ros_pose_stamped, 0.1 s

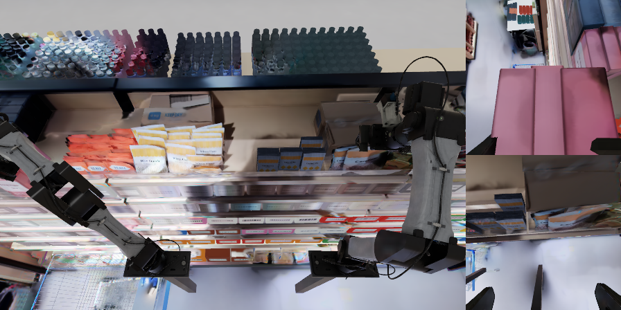R 267 -350 323, 46 -1 -89, -4 -100 -1, 92. L 240 742 242, 2 64 -77, 100 -7 -4, 71. Camera -163 34 941, 53 2 -84, 0 -100 -2
right_pose: {position: {x: 0.2667, y: -0.3499, z: 0.3229}, orientation: {x: -0.972, y: 0.020, z: -0.236, w: 0.002}}
right_gripper: {position: 0.0922}
left_pose: {position: {x: 0.2404, y: 0.7419, z: 0.2418}, orientation: {x: -0.694, y: -0.635, z: -0.235, w: 0.245}}
left_gripper: {position: 0.0709}

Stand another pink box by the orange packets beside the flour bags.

left_pose: {position: {x: 0.2323, y: 0.7069, z: 0.2856}, orientation: {x: -0.726, y: -0.575, z: -0.293, w: 0.236}}
left_gripper: {position: 0.0659}
